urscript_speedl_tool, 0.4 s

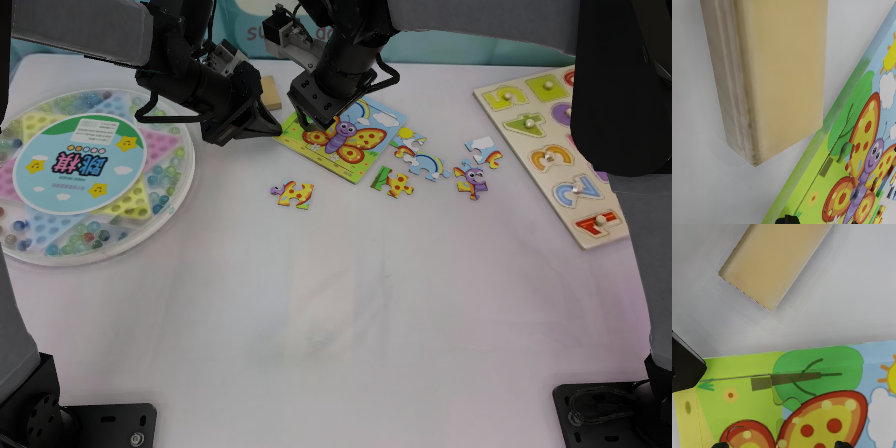R -11 498 474, -27 93 24, 64 -1 77, 49. L -74 516 461, 66 73 17, 71 -68 17, 0. Camera 533, 3 86 51, 100 -3 0

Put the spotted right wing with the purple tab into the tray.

speedl(in_tool([-0.058, -0.110, -0.028, 0.15, -0.04, -0.35]), a=5) # right
rq_move(116) # right
speedl(in_tool([0.000, 0.001, 0.001, 0.00, 0.00, 0.00]), a=5) # left
rq_move(255) # left
